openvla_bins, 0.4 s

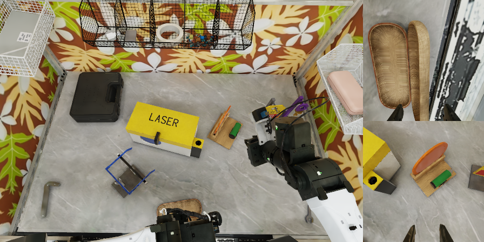R 210 61 647, -22 -18 96, 94 -29 16, 28. L -4 334 659, 10 35 93, 16 92 -36, 43. Camera 834, 1 -46 -89

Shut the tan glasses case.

128 128 128 128 128 128 77 128 128 128 128 128 128 117
